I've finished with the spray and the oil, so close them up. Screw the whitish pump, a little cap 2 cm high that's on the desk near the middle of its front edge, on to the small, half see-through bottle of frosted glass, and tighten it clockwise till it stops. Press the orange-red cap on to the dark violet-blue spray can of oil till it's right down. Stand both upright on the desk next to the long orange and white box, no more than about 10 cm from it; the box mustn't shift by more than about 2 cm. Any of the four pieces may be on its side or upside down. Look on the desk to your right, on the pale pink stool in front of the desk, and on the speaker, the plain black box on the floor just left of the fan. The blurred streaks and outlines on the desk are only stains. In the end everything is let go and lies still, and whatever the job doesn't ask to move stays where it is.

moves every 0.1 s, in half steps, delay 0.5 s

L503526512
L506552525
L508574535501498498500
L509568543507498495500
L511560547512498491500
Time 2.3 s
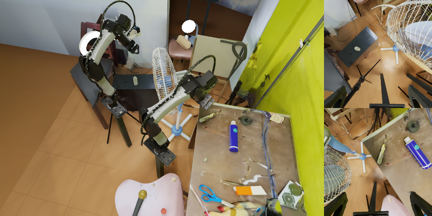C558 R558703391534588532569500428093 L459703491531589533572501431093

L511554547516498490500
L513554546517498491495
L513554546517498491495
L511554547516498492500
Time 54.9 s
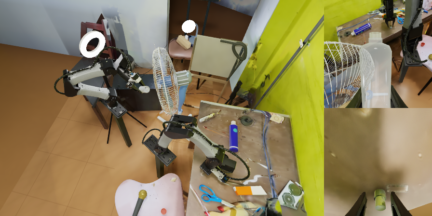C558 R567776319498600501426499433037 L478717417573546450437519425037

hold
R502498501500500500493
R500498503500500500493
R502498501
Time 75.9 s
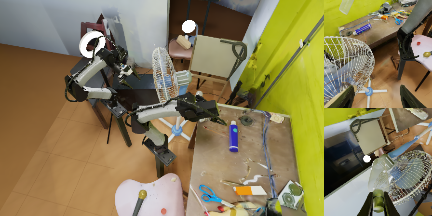C558 R552694383528558576448576461017 L466710424573545449437518425069

R564544436472504491490
R563546433472502493490
R563548430472502496490
R561546429472500496490
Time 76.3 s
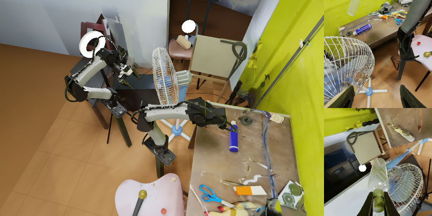C558 R563701374532566568448572455017 L466710424573545449437518425069

R558540426471500495490
R557538425471498495490
R555538424472498496490
R553538422473494499490
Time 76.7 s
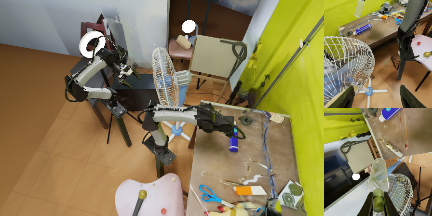C558 R571709365534573560447567448017 L466710424573545449437518425069

R552538421473494502490
R553538422473490505490
R549540424475488509490
R544542425474486513490
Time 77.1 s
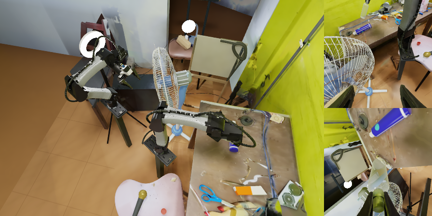C558 R579716354534579551447561441017 L466710424573545449437518425069

R538546426475486516490
R530552430471486521490
R524556430469486524490
R520560429466486527490
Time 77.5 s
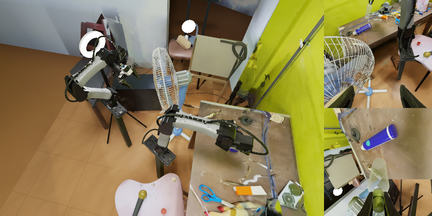C558 R589721342532585543449553432017 L466710424573545449437518425069

R516564428463486527490
R510568426461486530490
R504570427460486532490
R498550445470490525490
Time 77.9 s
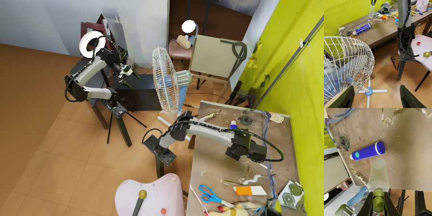C558 R597728332524591534452542423017 L466710424573545449437518425069

R492548448473492525490
R492542453474492523490
R494540452474492523490
R494538462478494521490
